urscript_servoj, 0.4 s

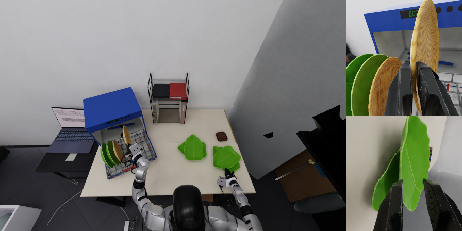R joints 27 -65 -10 -14 -27 -2 9, 268 -323 81, 87 2 -49, 49 6 87, 22. L joints -46 41 8 -17 -47 61 61, 379 332 282, 75 67 -1, 66 -74 -13, 6. Camera -46 71 1051, 65 -3 -76, -4 -100 1
servoj([0.4641, -1.1306, -0.1801, -0.2487, -0.4715, -0.0266, 0.1630]) # right
rq_move(185) # right
servoj([-0.8063, 0.7140, 0.1478, -0.3017, -0.8120, 1.0725, 1.0594]) # left
rq_move(236) # left

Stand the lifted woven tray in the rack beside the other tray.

servoj([0.5490, -1.2067, -0.2824, -0.2140, -0.4227, -0.0451, 0.2584]) # right
rq_move(181) # right
servoj([-0.7332, 0.7824, 0.1447, -0.3000, -0.7145, 0.9909, 1.0578]) # left
rq_move(255) # left
